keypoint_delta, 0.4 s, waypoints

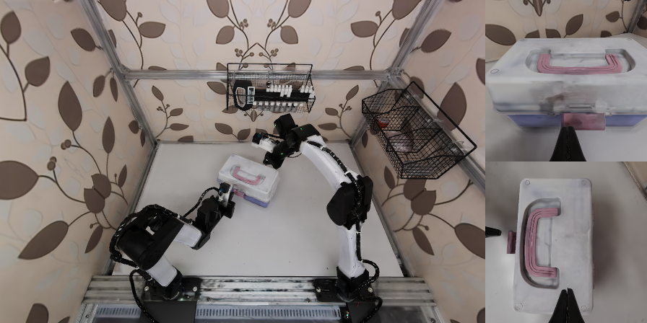R 90 678 558, -47 85 23, 45 1 89, 0. L -53 776 460, 45 29 84, 88 1 -48, 0. Camera 885, -1 77 64, 100 1 0

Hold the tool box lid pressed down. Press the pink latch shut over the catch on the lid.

R487510511507504500507504500 L511502485490505504489505502
